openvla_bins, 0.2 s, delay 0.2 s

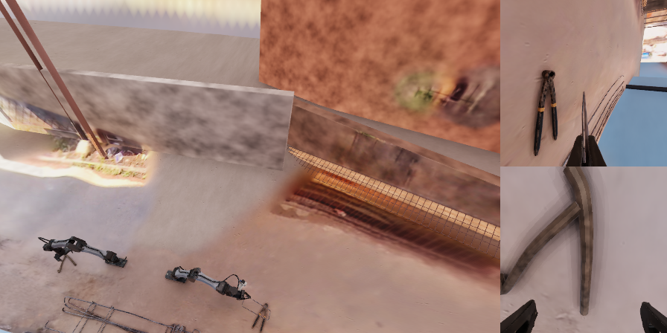R -1738 855 2266, 1 70 71, 56 -60 58, 93. L -8 1056 1926, 91 35 23, 40 -52 -75, 7. Camera 2292, 0 -70 -71

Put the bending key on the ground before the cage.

127 134 133 128 126 128 198 131 136 135 130 127 131 0
